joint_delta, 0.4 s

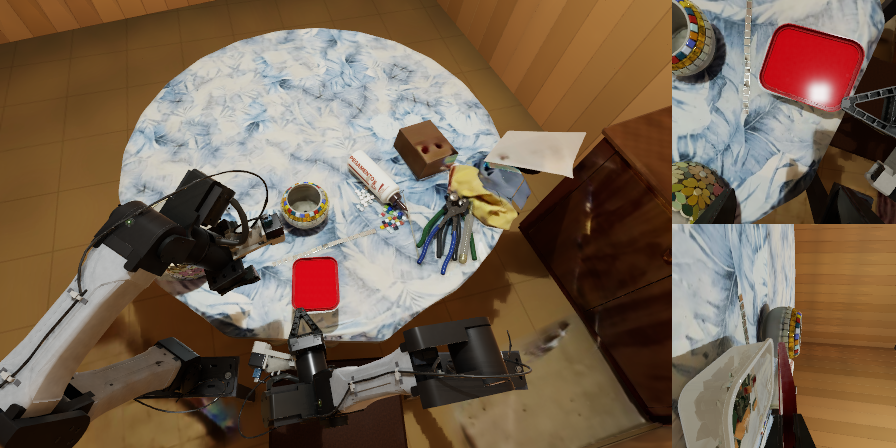R joints 99 115 59 -13 80 -22, 107 67 91, 96 22 -16, 15 5 99, 8. L joints -33 65 73 -78 14 32, 165 154 228, 15 -38 -91, -93 -38 0, 61. Camera -88 17 867, 46 -3 -89, -2 -100 2

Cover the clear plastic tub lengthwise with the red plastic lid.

R500511493515498504494 L500500500500500500501
